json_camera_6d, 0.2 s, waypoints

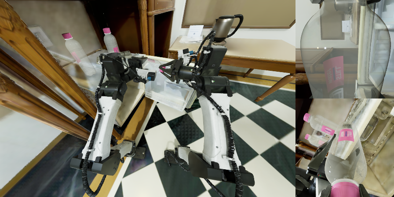R 70 -140 397, -83 -32 46, 37 30 88, 29. L -10 -183 443, 65 -59 49, 6 68 73, 58. Camera 722, -6 -66 -75
{"right": {"position": [0.070, -0.140, 0.397], "rotation": [0.416, -0.901, 0.128, 0.370, 0.296, 0.881], "gripper": 0.029}, "left": {"position": [-0.010, -0.183, 0.443], "rotation": [0.762, 0.440, -0.476, 0.062, 0.681, 0.730], "gripper": 0.058}}

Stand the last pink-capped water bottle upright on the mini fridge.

{"right": {"position": [0.069, -0.138, 0.395], "rotation": [0.412, -0.902, 0.126, 0.371, 0.293, 0.881], "gripper": 0.000}, "left": {"position": [-0.007, -0.185, 0.452], "rotation": [0.767, 0.425, -0.481, 0.056, 0.702, 0.710], "gripper": 0.017}}
